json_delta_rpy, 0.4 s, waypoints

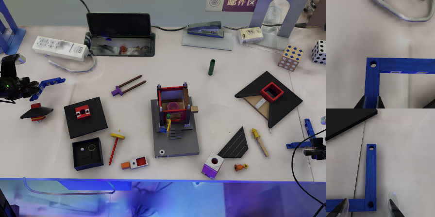R 338 -449 46, 69 4 -73, 7 -100 0, 39. L 513 407 67, 47 -37 -80, -8 -92 38, 13. Camera 0 -2 862, 48 1 -88, -1 -100 -1

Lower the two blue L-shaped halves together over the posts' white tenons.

{"right": {"position": {"x": 0.2, "y": -0.3, "z": 0.2}, "rotation": {"roll": 0.0, "pitch": -0.1, "yaw": 0.0}}, "left": {"position": {"x": -17.1, "y": 11.2, "z": 22.5}, "rotation": {"roll": -11.1, "pitch": 8.6, "yaw": 11.4}, "grip": 0.00}}
